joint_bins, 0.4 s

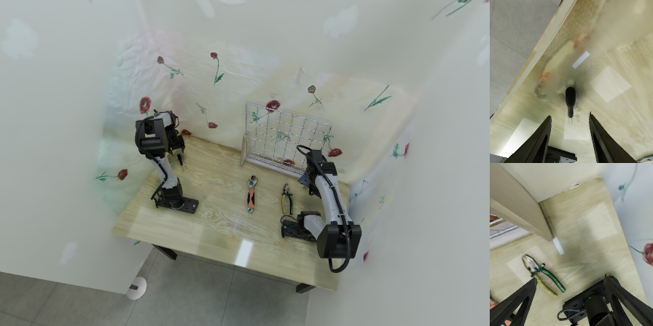R joints 12 51 47 -73 15 43, 159 -318 137, 27 -20 -94, -52 -85 4, 91. L joints 21 99 66 -60 0 -15, 266 416 58, -4 -1 -100, 60 -80 -2, 50. Camera -369 -120 989, 57 13 -81, 23 -97 0

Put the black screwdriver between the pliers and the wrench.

107 129 140 121 128 124 255 128 128 128 128 128 128 139
